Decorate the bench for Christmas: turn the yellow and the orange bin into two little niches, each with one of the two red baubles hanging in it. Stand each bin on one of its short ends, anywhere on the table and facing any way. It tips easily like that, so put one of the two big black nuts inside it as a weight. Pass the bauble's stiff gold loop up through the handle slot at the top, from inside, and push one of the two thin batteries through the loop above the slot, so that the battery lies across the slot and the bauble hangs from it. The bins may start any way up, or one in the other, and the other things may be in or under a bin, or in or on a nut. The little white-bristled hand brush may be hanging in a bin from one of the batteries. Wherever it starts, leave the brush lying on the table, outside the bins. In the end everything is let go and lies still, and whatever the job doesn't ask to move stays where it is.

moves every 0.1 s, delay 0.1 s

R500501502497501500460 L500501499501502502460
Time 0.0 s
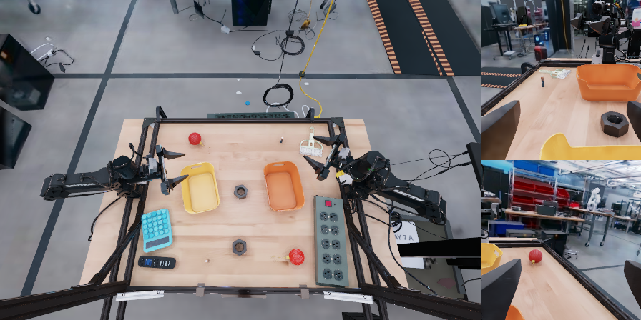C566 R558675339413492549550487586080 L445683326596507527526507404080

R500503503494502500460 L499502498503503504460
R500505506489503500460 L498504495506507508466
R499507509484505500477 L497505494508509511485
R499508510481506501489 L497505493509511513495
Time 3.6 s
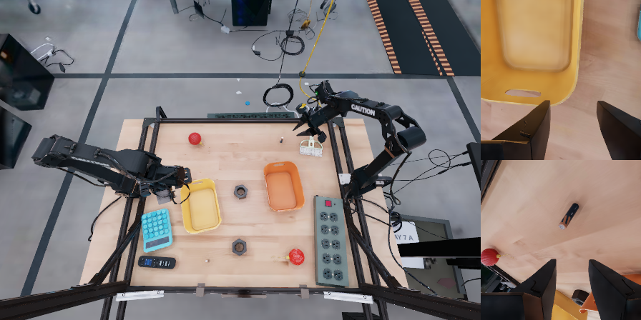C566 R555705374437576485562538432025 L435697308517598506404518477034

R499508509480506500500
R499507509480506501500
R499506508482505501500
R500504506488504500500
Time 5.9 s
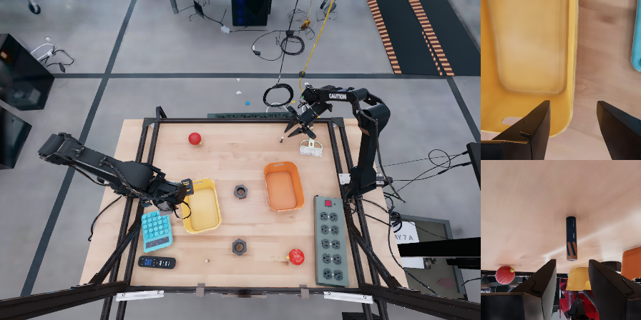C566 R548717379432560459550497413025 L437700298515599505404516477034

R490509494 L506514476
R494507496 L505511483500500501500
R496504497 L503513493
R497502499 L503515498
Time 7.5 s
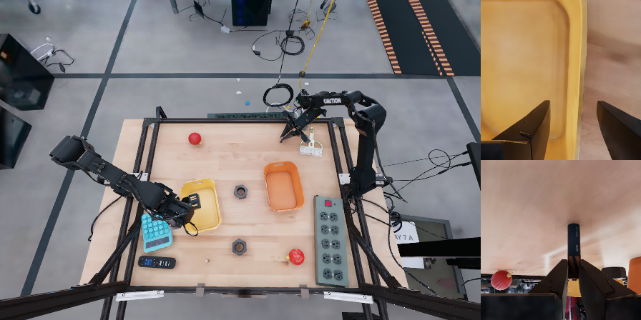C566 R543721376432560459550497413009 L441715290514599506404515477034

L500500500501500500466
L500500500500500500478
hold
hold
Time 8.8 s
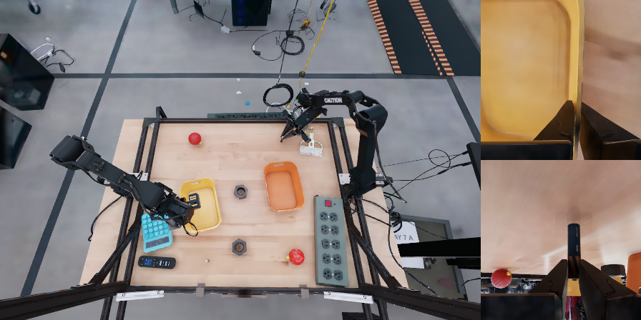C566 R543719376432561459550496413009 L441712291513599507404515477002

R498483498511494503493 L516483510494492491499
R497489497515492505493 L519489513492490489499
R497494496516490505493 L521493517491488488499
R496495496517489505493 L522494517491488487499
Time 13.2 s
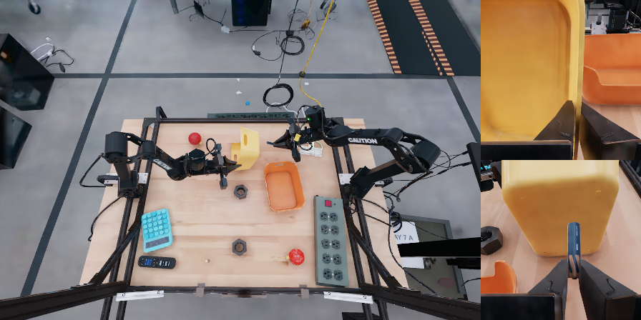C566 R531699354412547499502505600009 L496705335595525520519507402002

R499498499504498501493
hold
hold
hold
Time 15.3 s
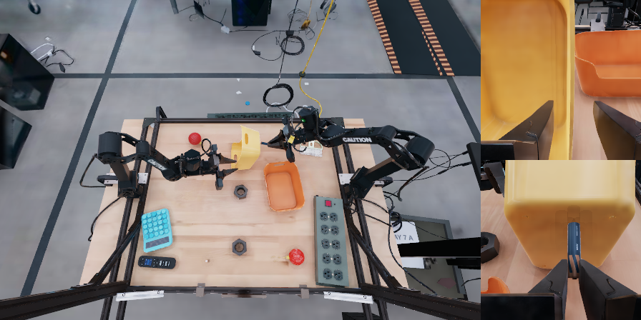C566 R525698353411546499500501600009 L490705334594526520519506402029

L480508479498505508540
L488515474498507511530
L493518473497508512511
L497516478498506509500
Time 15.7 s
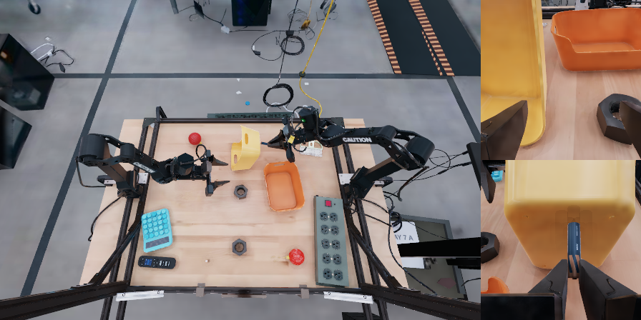C566 R525698353411546499500501600009 L483708326592537512511506401070

L499512483498505507500
L499509485498504506500
L499508488499503506500
L499508489499503504500
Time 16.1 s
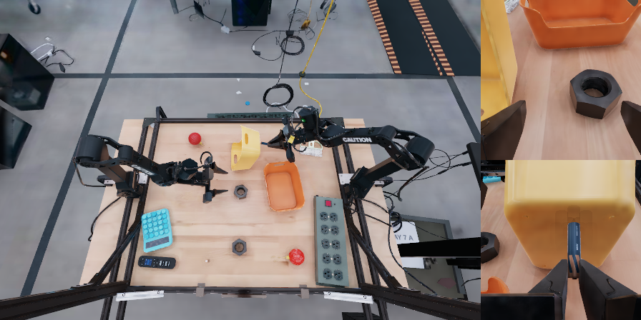C566 R525698353411546499500501600009 L482713319588547505503504400071

L500506491499503503500
L500504494499502503500
L499503495
L499503495499501502500
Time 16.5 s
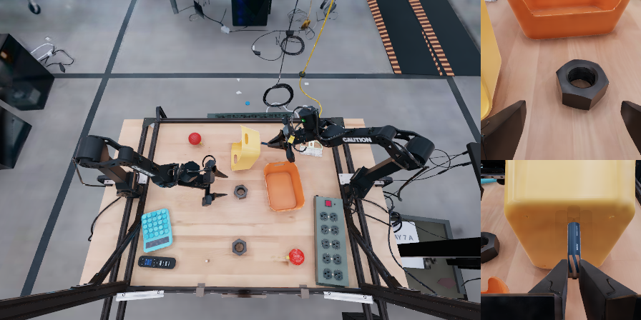C566 R525698353411546499500501600009 L481715316586551501500503400071

L499503496
L500503496499501502500
L500503496500502502500
L500503497
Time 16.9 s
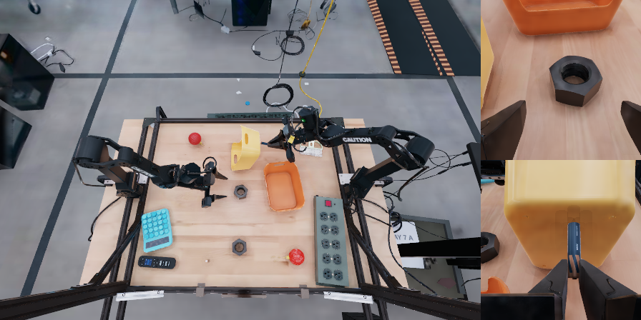C566 R525698353411546499500501600009 L481716314585553500499502400071

L500501498
hold
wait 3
L504503500500497500500
L508504499499495500500
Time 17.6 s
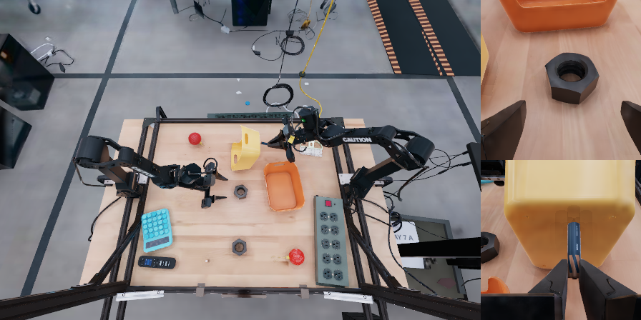C566 R525698353411546499500501600009 L481717313584554499498502400071

L517509498499489500500
L523512497499484500500
L516507497500489499500
L513507499500492499500
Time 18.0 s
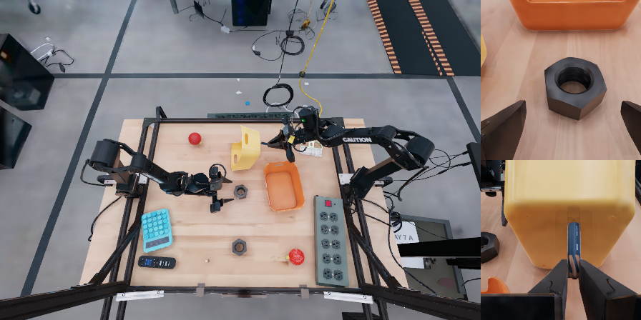C566 R525698353411546499500501600009 L487721312583554512513502401071

L514509499500493500500
L515508499499493500500
L510505500499495500500
L508505501
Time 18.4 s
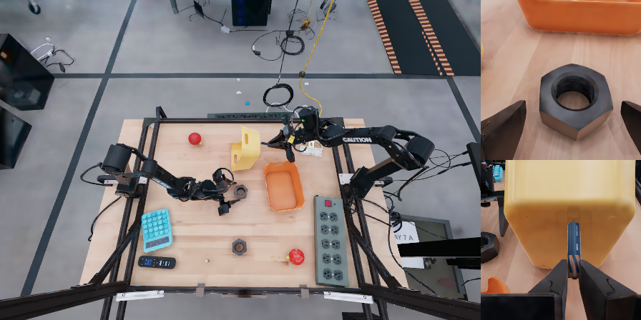C566 R525698353411546499500501600009 L493724312582554519522501402071

L507505501
L507504501
L506503500500499500500
L505503501
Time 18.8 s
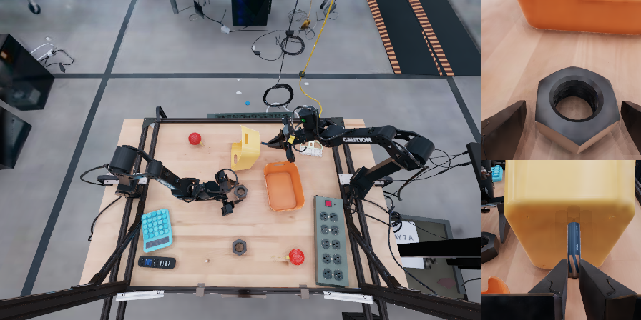C566 R525698353411546499500501600009 L495726312582554521523502403071

L503503501
L503503501
L504502500
L504502500
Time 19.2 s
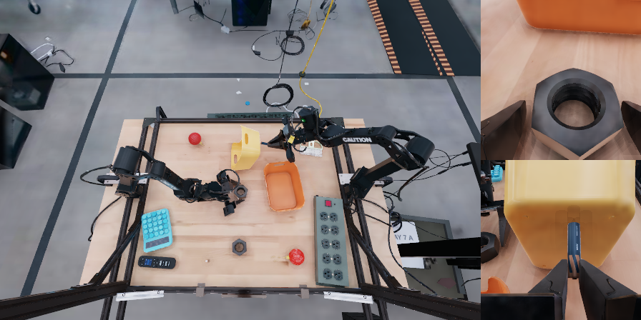C566 R525698353411546499500501600009 L497727313581554522524502403071

L503501500500500499460
L501500500500500499460
L500500501500500500460
L500500500500500500460
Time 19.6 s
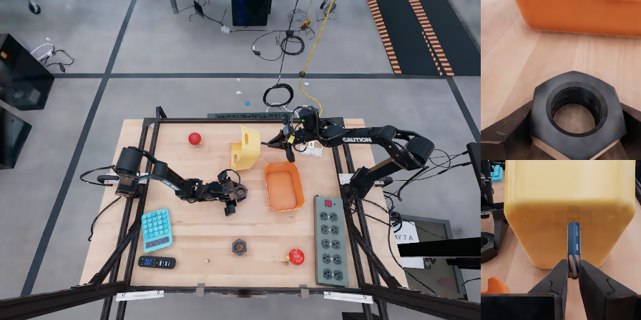C566 R525698353411546499500501600009 L498727313582553521524502403054

L500500500500500500460
L500500500500500500460
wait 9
L499494500
L499489500
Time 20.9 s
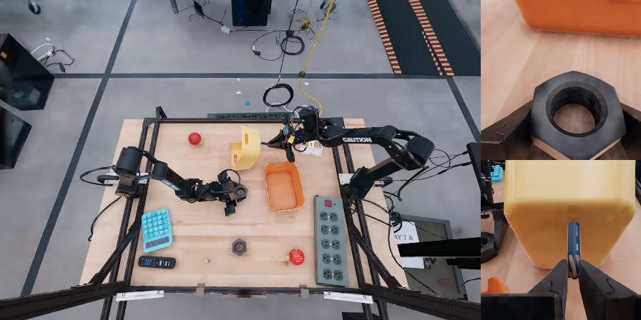C566 R525698353411546499500501600009 L497727313582554521524502403054

L492483507500501500490
L485478513500503499490
L478485521500504499490
L475492523500505500490
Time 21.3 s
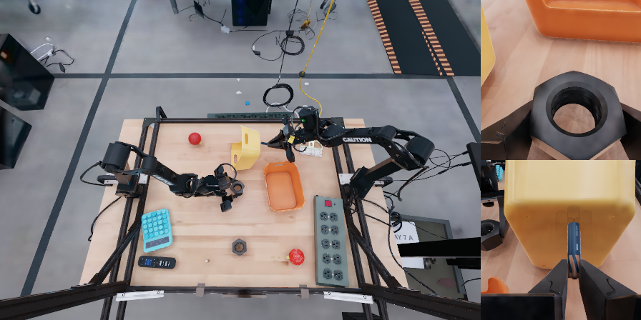C566 R525698353411546499500501600009 L493721317582554520522502403054

L473496523501505500490
L485496514501503499490
L485497514500503499490
L480497520500504499490
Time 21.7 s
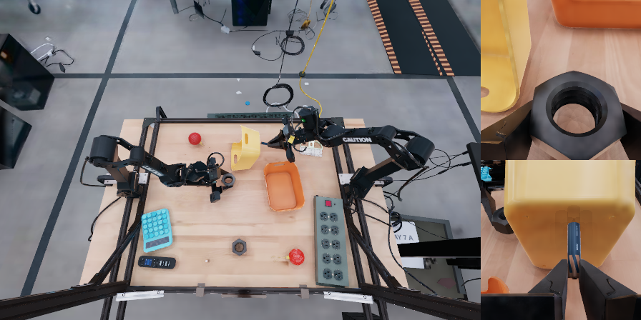C566 R525698353411546499500501600009 L484720324582555515517502401054

L474498525501505499490
L483498517501504499490
L490497521501504499490
L493497529501505499490
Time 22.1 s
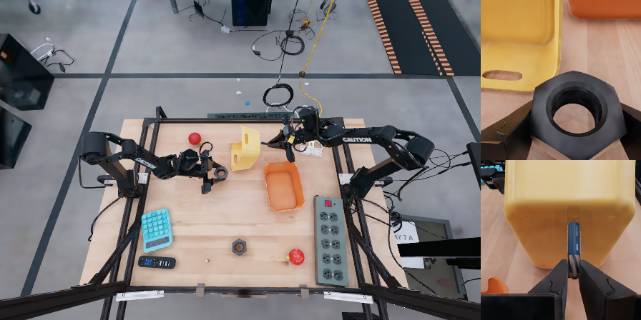C566 R525698353411546499500501600009 L476720332583555510511501401054

L493497531501504499490
L503498528501504500490
L513499530500504500490
L515499531500503499490
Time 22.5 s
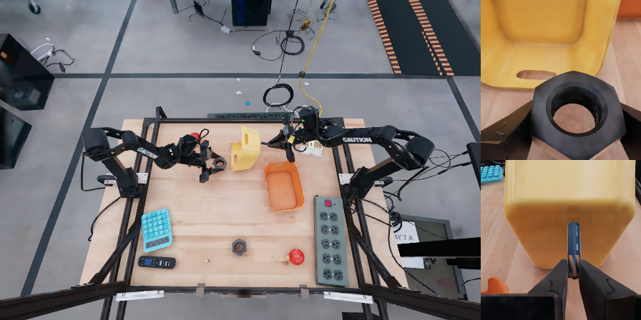C566 R525698353411546499500501600009 L475720344584555506507501400054

L522501523
L526503516501502499490
L523502510
L518503505
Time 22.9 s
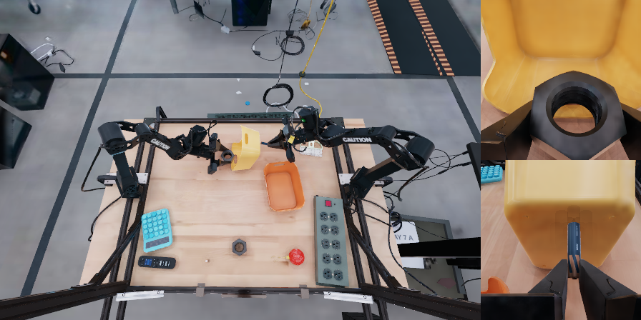C566 R525698353411546499500501600009 L484721352584554503504501400054

L517503501
L516503501
L513501501
L510500501
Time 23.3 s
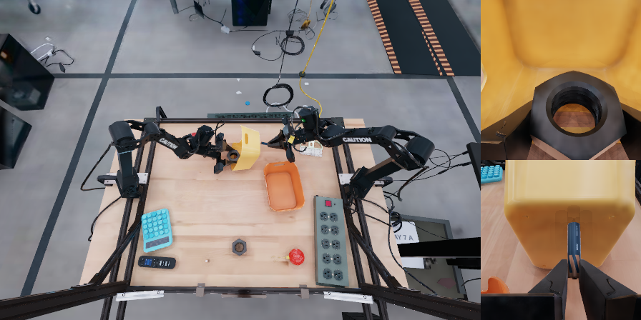C566 R525698353411546499500501600009 L490723353584554503503501400054

L507501500
L506501501
L506501501
L506501501
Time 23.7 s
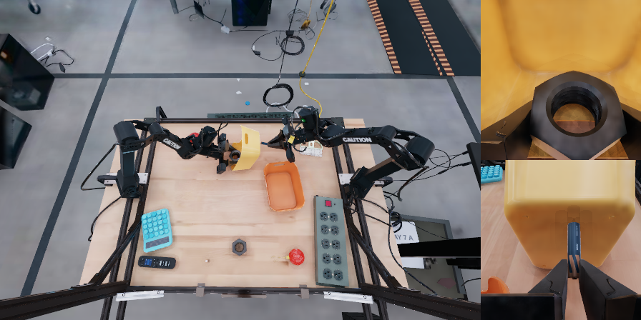C566 R525698353411546499500501600009 L492725353584555503503501400054

L505501500
L504500501
L502500501
L502501501
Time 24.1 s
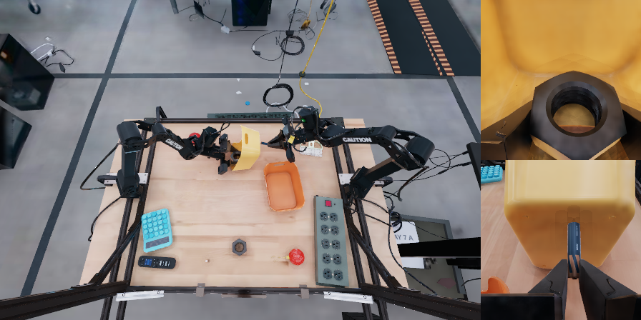C566 R525698353411546499500501600009 L493726353584555503503501400054

L502501500500500499514
L501499500500500499513
L501498500500500500512
hold
